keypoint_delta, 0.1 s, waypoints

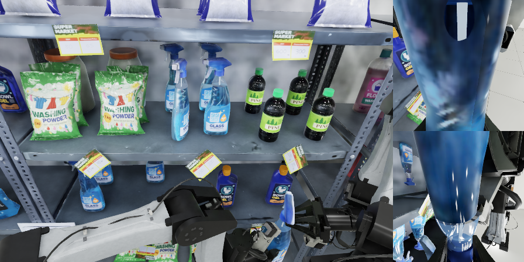R 274 549 412, -95 26 18, -18 1 -98, 29. L 258 679 411, 87 25 43, 45 -1 -89, 42. Camera 873, 2 55 84, 100 -3 0

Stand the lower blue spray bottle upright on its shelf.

R499501501495500471506499528 L500501500481500538519499464
